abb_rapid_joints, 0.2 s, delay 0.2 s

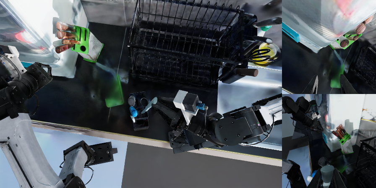R joints 97 20 48 -37 46 13, 102 -66 350, 63 77 -11, 76 -64 -11, 21. L joints 20 65 75 -60 20 -10, 290 272 283, 67 -12 -73, 24 -90 37, 40. Camera -2 4 837, 27 -6 -96, -18 -98 1
T_ROB_R: MoveAbsJ [97.5,20.1,47.7,-37.0,46.2,12.9], vmax, fine, tool0;
T_ROB_R: g_MoveTo 21.1;
T_ROB_L: MoveAbsJ [19.7,65.1,74.6,-60.5,19.9,-10.5], vmax, fine, tool0;
T_ROB_L: g_MoveTo 39.6;

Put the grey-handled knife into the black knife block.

T_ROB_R: MoveAbsJ [96.6,13.7,36.2,-29.7,45.5,11.6], vmax, fine, tool0;
T_ROB_R: g_MoveTo 0.0;
T_ROB_L: g_MoveTo 40.3;
